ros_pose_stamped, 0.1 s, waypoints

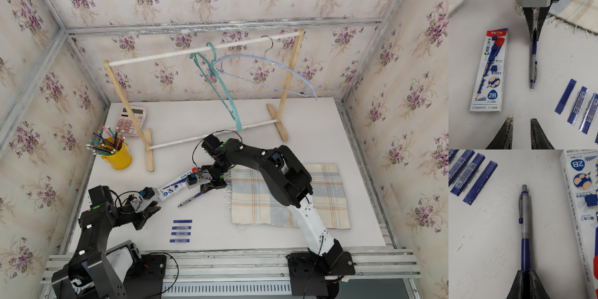R 266 89 24, -33 52 -78, 87 49 -4, 8. L 186 248 75, 46 -63 -62, -82 -57 -3, 20. Camera -129 -7 923, 54 1 -84, -1 -100 -2
right_pose: {position: {x: 0.2659, y: 0.0887, z: 0.0242}, orientation: {x: -0.483, y: -0.812, z: -0.148, w: 0.292}}
right_gripper: {position: 0.0083}
left_pose: {position: {x: 0.1861, y: 0.2483, z: 0.0749}, orientation: {x: 0.796, y: -0.422, z: 0.391, w: 0.191}}
left_gripper: {position: 0.0196}

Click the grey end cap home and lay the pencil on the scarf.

right_pose: {position: {x: 0.2621, y: 0.0969, z: 0.0562}, orientation: {x: -0.473, y: -0.805, z: -0.172, w: 0.313}}
right_gripper: {position: 0.0000}
left_pose: {position: {x: 0.1759, y: 0.2419, z: 0.0741}, orientation: {x: 0.794, y: -0.426, z: 0.378, w: 0.212}}
left_gripper: {position: 0.0193}
